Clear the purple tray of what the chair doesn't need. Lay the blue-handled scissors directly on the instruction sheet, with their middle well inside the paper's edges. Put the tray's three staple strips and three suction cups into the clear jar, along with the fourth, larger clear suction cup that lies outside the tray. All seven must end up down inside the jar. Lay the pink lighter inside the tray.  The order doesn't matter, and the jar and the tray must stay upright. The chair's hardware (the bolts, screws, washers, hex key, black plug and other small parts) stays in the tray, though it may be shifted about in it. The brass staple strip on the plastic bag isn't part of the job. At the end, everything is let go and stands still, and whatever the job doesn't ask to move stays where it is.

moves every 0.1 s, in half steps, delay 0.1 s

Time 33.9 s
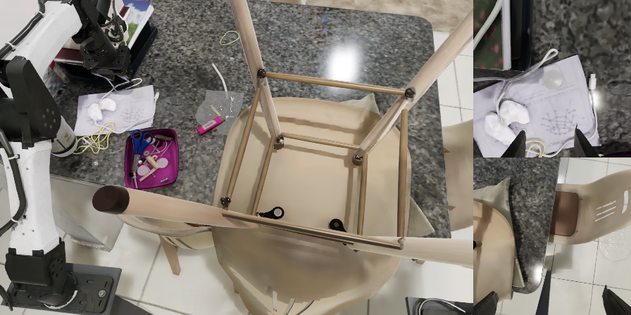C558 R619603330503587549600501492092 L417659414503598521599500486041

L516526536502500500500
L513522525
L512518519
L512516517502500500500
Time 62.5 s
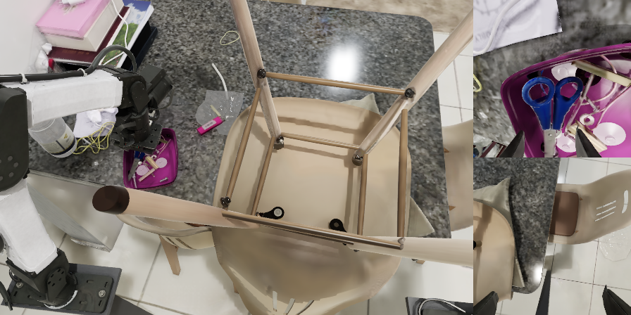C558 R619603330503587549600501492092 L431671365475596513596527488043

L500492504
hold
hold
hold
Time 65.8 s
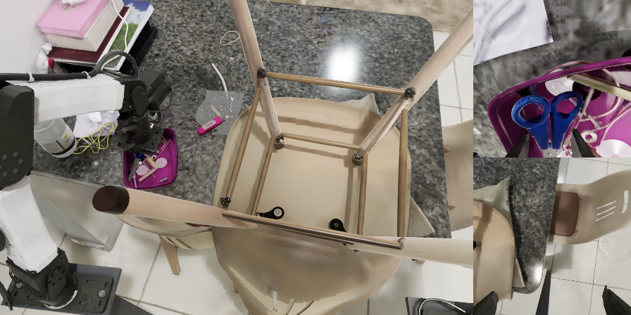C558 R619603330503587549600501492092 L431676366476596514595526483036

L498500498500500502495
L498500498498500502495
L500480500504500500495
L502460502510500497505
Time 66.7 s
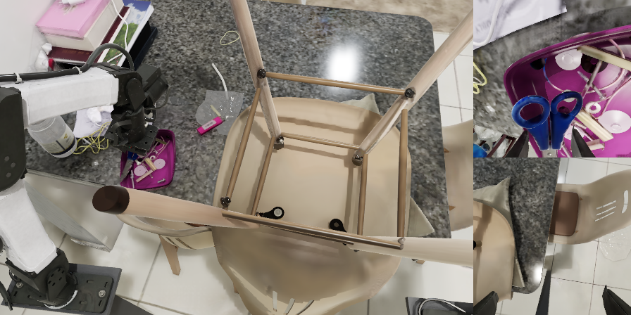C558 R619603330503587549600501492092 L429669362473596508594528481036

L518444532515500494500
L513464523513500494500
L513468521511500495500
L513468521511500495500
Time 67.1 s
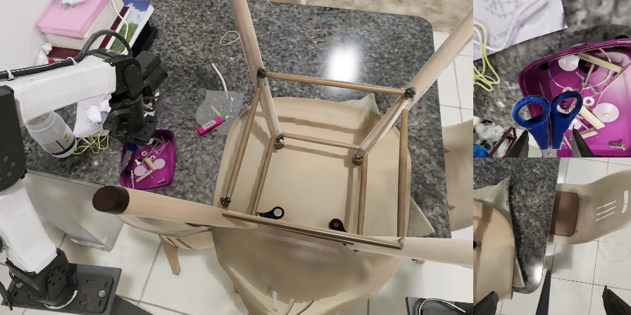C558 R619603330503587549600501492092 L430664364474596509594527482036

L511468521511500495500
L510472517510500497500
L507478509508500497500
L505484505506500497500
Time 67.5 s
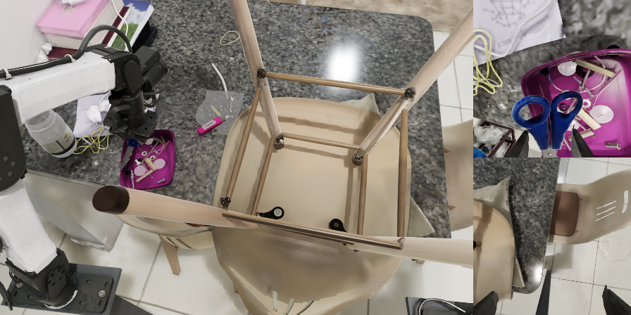C558 R619603330503587549600501492092 L431662366475596511595527482036

L500486504
L500490502
L500494502
hold
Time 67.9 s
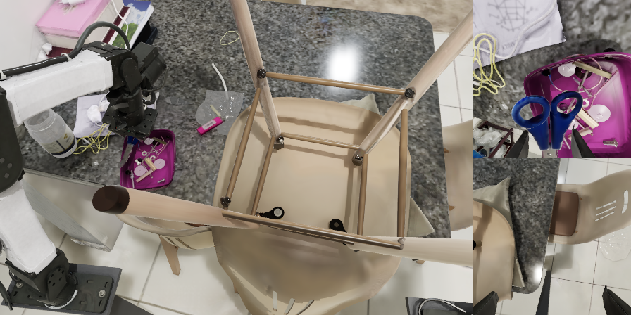C558 R619603330503587549600501492092 L431660367476596513595526483036

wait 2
L493500529499502494500
L487500558496502486500
L485506558494504485500
L483526558486506484500
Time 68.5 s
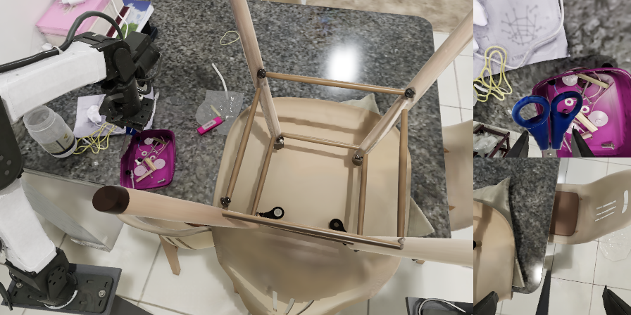C558 R619603330503587549600501492092 L430656373480597517596523485036

L485538560482510482500
L487536574483512478500
L490534552486510482500
L494534551487512479500
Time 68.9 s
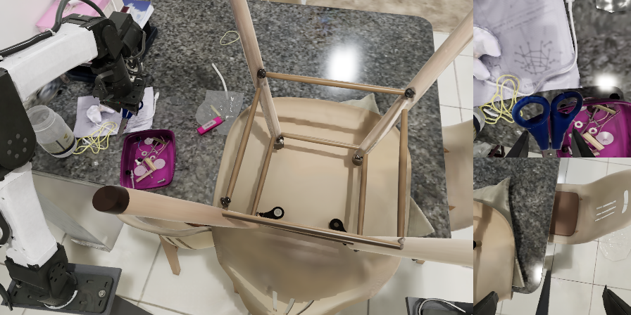C558 R619603330503587549600501492092 L426657385488598514598515485036

L495534559487512477500
L489538576489512473500
L492540553489510479500
L494542551489512477500
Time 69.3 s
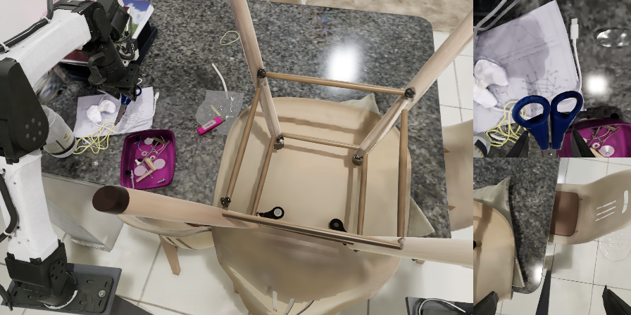C558 R619603330503587549600501492092 L423657396497599513598505483036

L497540559489512475500
L494542569491510473500
L492560553487508477500
L498570536488510481500
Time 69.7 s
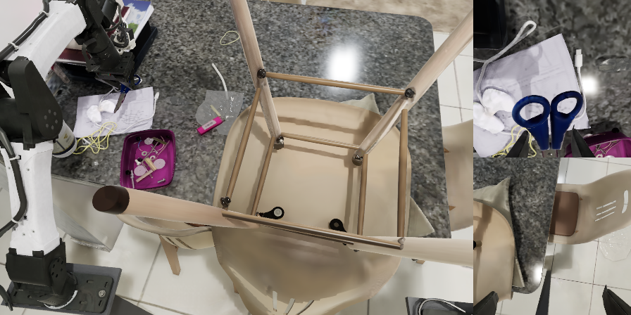C558 R619603330503587549600501492092 L420658408508599511598494481036

L506576519488508485500
L507578507487508490500
L506576501487506493500
L504574502487504493500
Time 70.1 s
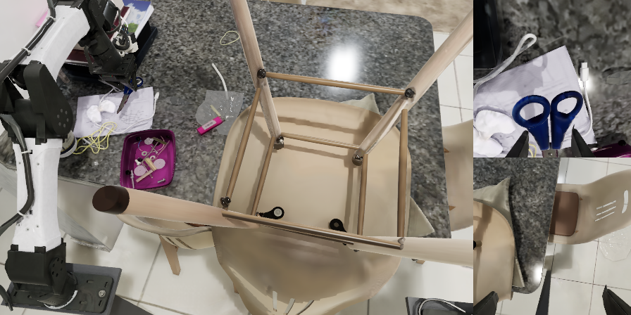C558 R619603330503587549600501492092 L420664410512599508597490479036

L502568500489502493500
L504560500489502495500
L502558498489502495500
L501562494489502495500
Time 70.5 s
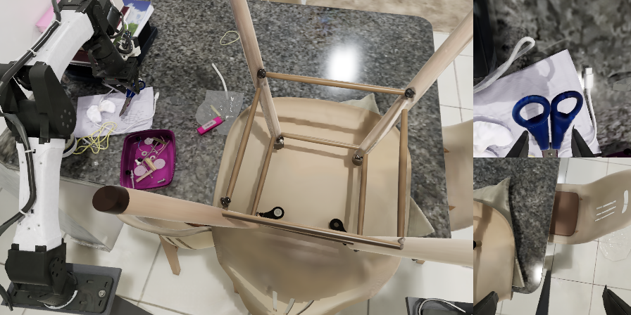C558 R619603330503587549600501492092 L420668411512599507597490478036

L501562494489502495500
L501564490487502495500
L500570484483502496500
L500570484483502496500
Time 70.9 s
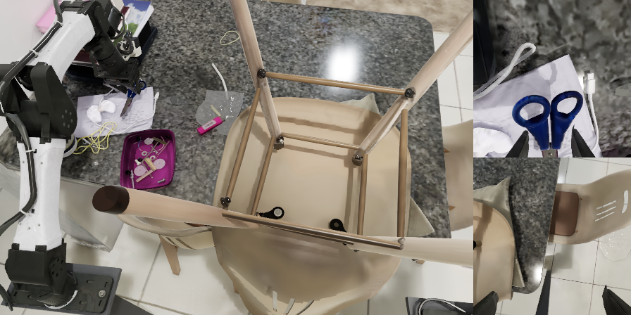C558 R619603330503587549600501492092 L420668412512599508597490478036

L500568484483502496500
L500562486485502496500
L500558486487502495500
L500556486487502495500
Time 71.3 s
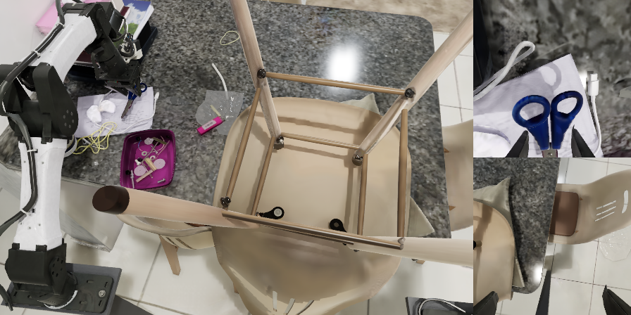C558 R619603330503587549600501492092 L420670412512599507597490478036

L500556484487502495500
L500546486487502495500
L501532490492502497500
L502514496
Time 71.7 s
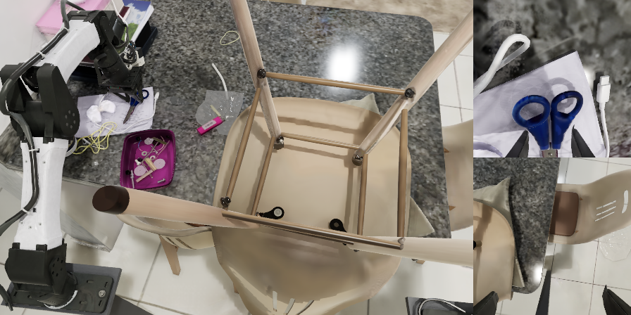C558 R619603330503587549600501492092 L420677410513599501597487479036

hold
hold
hold
L502498500500500500514
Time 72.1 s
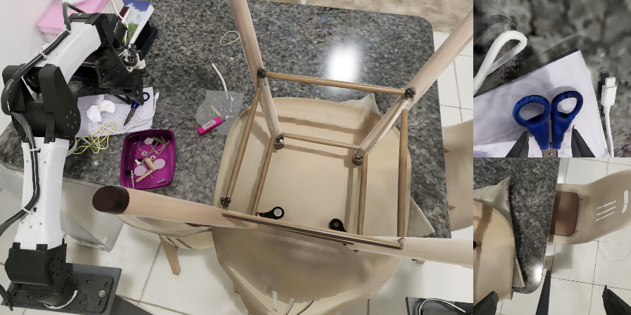C558 R619603330503587549600501492092 L421677410514599501597487478036

L500498500500500500509
hold
L494500501
L494500501
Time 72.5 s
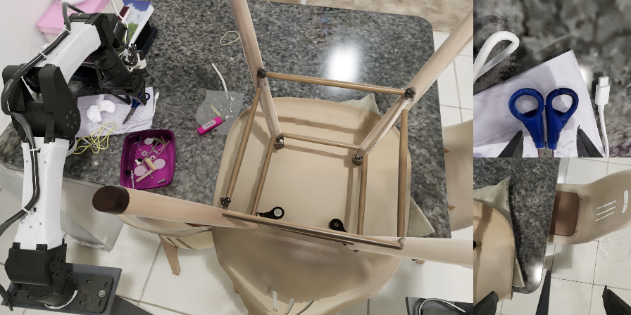C558 R619603330503587549600501492092 L421677410516599501596485478045

L494500501
L494500501
L498464502508506503500
L500426502515514504500
L507418475513524507495
L518412451511528507495
L524412435509532507490
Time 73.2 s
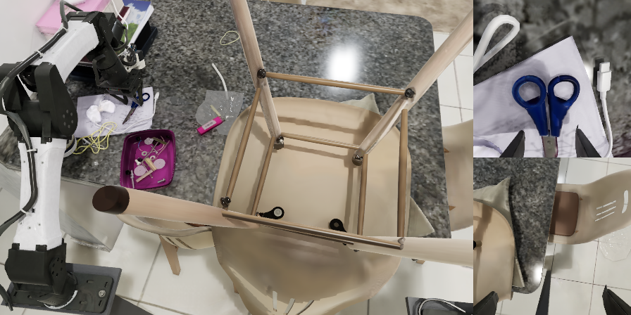C558 R619603330503587549600501492092 L420674406512599499595488473042

L527430458511526505490
L533444452508526503490
L531454442506526503490
L533452426504530503490
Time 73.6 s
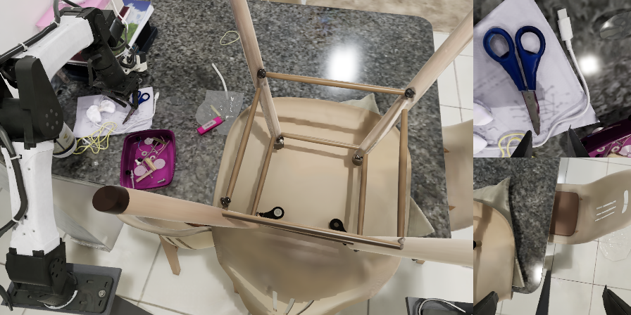C558 R619603330503587549600501492092 L422668396509600497592490461027

L532448448510526503492
L534450448510526503500
L533458440510526503500
L533462424506528503500
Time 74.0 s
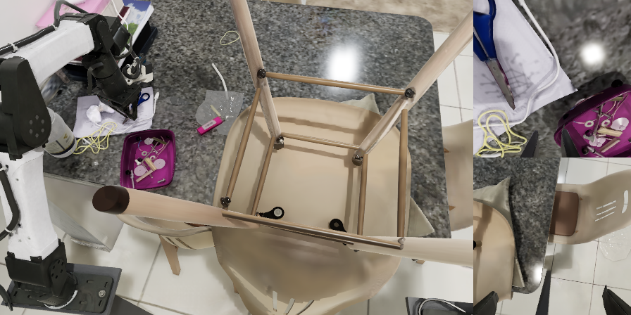C558 R619603330503587549600501492092 L426665383505600494586493449018

L530462444508522501500
L530464444510522501500
L531470438510524501500
L535472423508526503500
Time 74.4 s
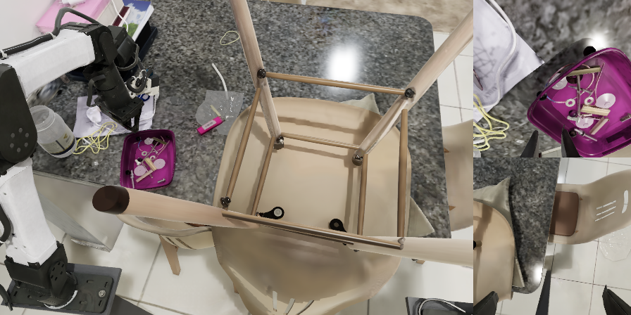C558 R619603330503587549600501492092 L429663372503600494580494441018

L532470444510522501500
L532478444510522501500
L529486440508524501500
L530488432506524501500
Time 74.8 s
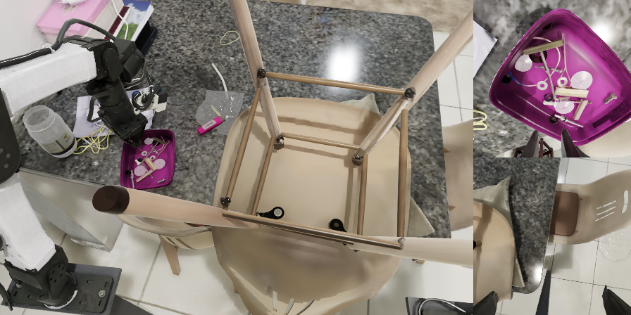C558 R619603330503587549600501492092 L433663359499600494572497430018

L528486444508522499500
L520498465510514499500
L516508480508508497500
L510512487506506497500
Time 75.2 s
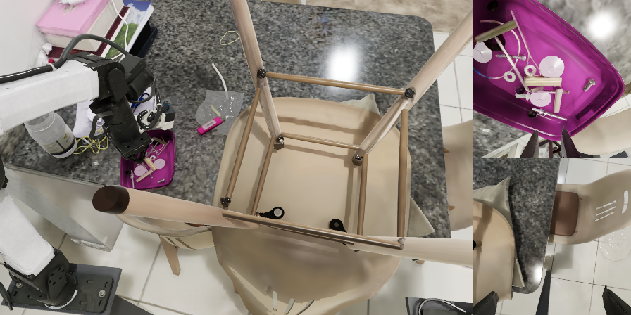C558 R619603330503587549600501492092 L436664352498600496566498425018

L511508489506504497500
L511504493506504497500
L511500493505504495500
L511500495505502495500
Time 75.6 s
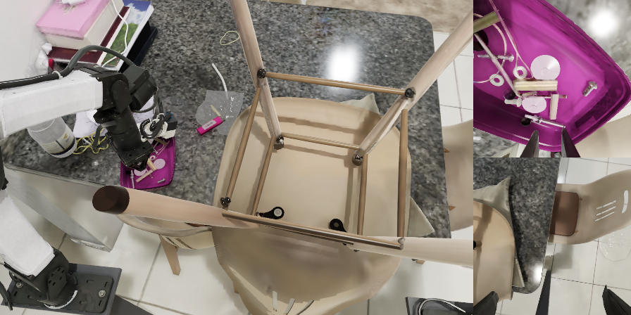C558 R619603330503587549600501492092 L436668350497600495565498424018

L513500494505502495500
L513498494505502495500
L514494496505502495500
L514490498505502495500
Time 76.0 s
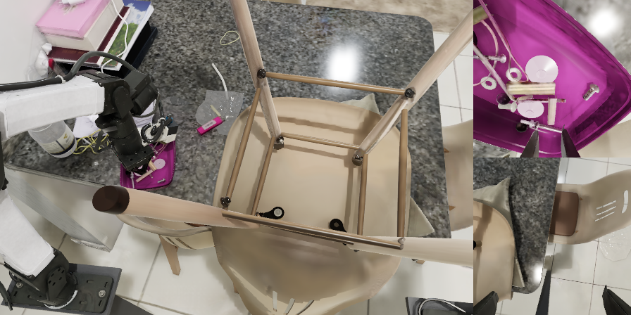C558 R619603330503587549600501492092 L435671349497600495564498424018

L514486500507502495500
L514486500505502495500
L512484501505502495500
L512484503505502495500
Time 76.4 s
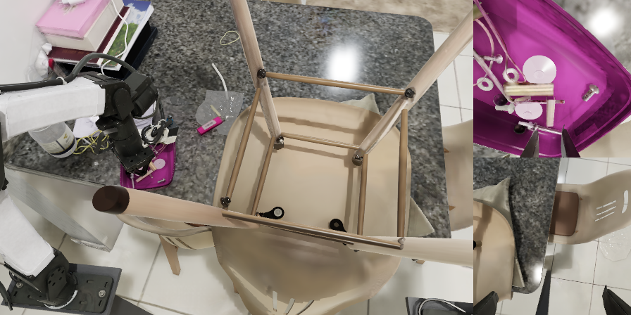C558 R619603330503587549600501492092 L436671348497600495564498423018

L510486503505500495500
L508490503
L504494502
L502498502
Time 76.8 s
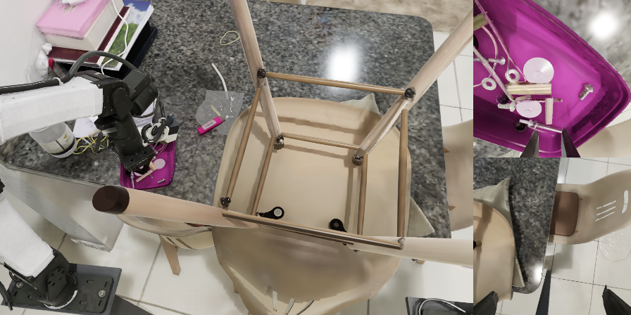C558 R619603330503587549600501492092 L437669349498600498563500423018

hold
hold
L498510496500506500500
L493520493500512500500
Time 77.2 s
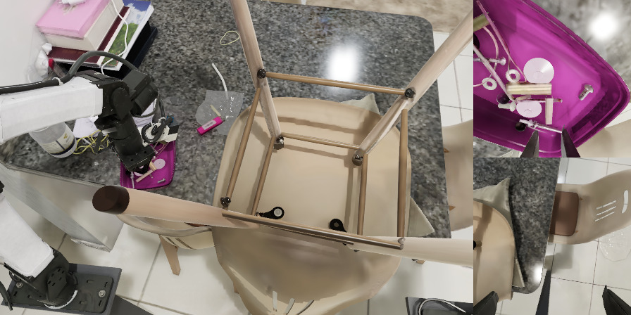C558 R619603330503587549600501492092 L437669349498600498564500423018

L490524487498514500500
L490524487498514500500
L493522493498512500500
L493520493498510500500
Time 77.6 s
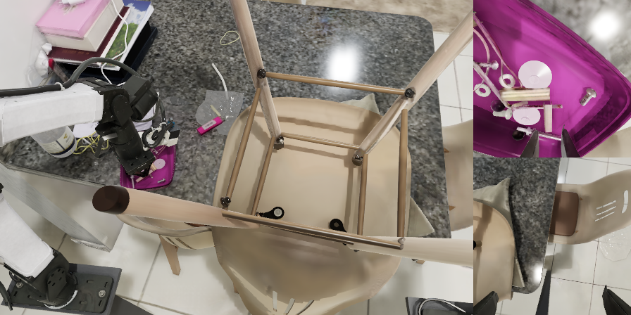C558 R619603330503587549600501492092 L436672348499600499561500421018

L495520495496508502500
L495524495496506502500
L496526497496504502500
L493528493494504503500
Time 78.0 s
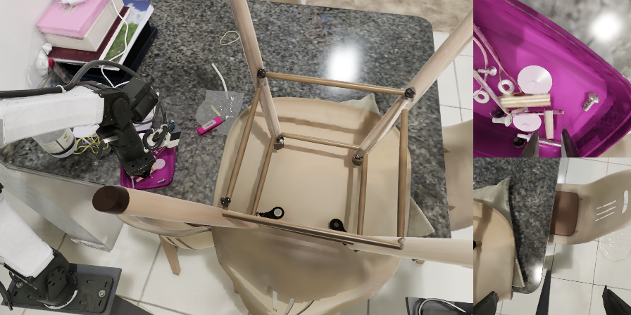C558 R619603330503587549600501492092 L437674349500600501559501420018

L493524491492504503500
L493522491493504505500
L493522491493504505500
L491522491493504505500
L491522491493504505500
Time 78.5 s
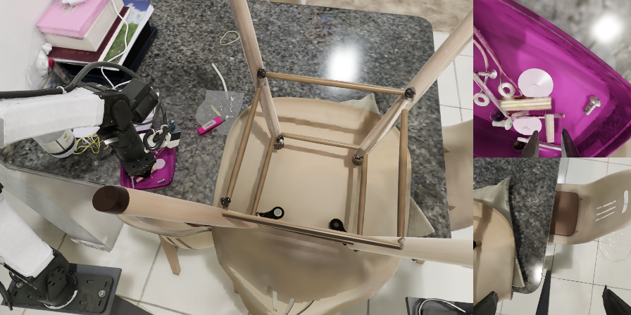C558 R619603330503587549600501492092 L437675349500600502559501419018

L493518491492504503500
L495510495
L496504498
hold
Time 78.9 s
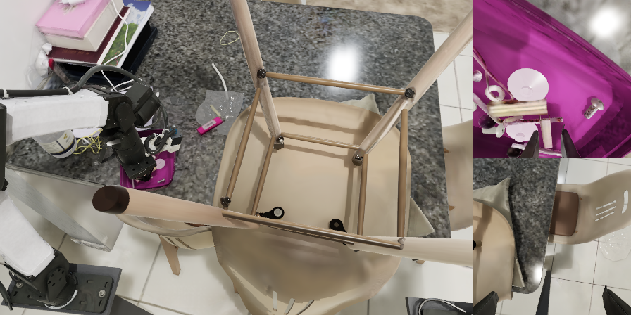C558 R619603330503587549600501492092 L436677348499600499558500418018

hold
hold
L500500498500500500495
L502500500500500500495
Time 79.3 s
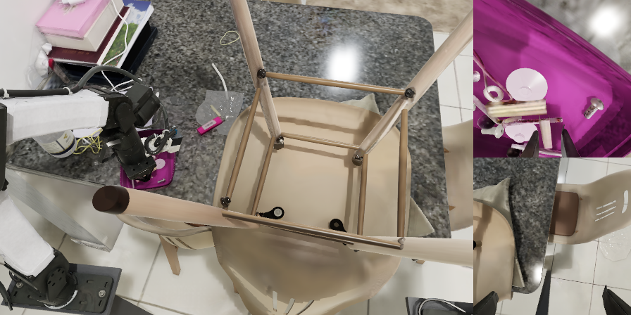C558 R619603330503587549600501492092 L436677348498600499557500418017

L502500500500500500494
L500498502500500500495
L500498502500498500495
L500498502500500500495
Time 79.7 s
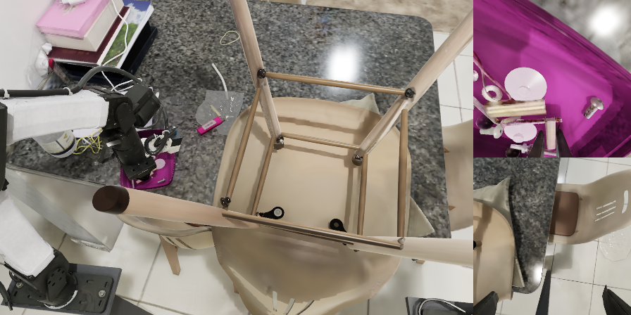C558 R619603330503587549600501492092 L436677348498600498557500418008

L502498502500500500495
L502498502500500500495
L500498502500500500495
L502480504506498497507
L504462503511500495500
